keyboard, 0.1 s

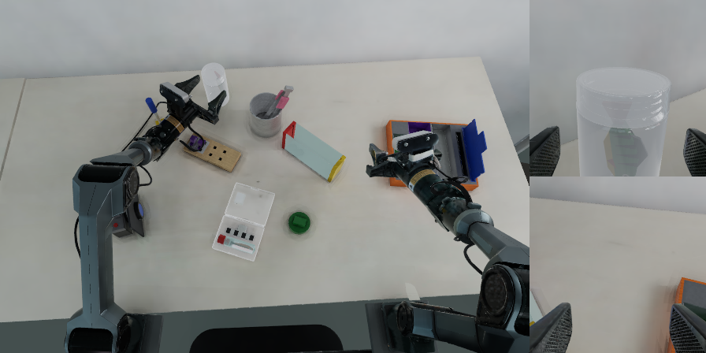R 278 715 377, -23 49 84, 97 2 25, 68. L -157 780 590, 58 0 81, 81 -1 -58, 87. Camera 860, -1 92 39, 100 1 0

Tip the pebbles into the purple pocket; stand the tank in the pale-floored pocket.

R> a8 f6 s3 q4 l1 x1
